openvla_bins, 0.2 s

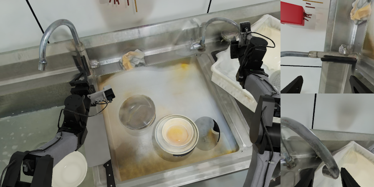R 413 -227 979, 13 -72 68, 96 -9 -28, 47. L -202 -49 925, 4 -79 61, 18 60 78, 83. Camera 988, -2 -54 -84

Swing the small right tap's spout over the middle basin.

109 135 129 122 113 134 243 128 128 128 128 128 128 231
